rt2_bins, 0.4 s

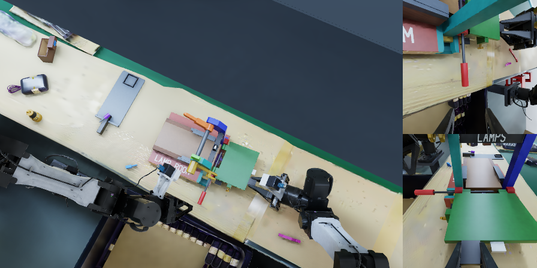R 250 -104 63, -6 93 -35, 100 6 0, 22. L 98 45 89, 40 -66 -64, -1 -70 71, 39. Camera 64 -26 1053, 24 12 -96, 45 -89 0

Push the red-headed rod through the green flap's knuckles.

0 128 128 128 128 128 128 255 112 111 117 125 81 177 147
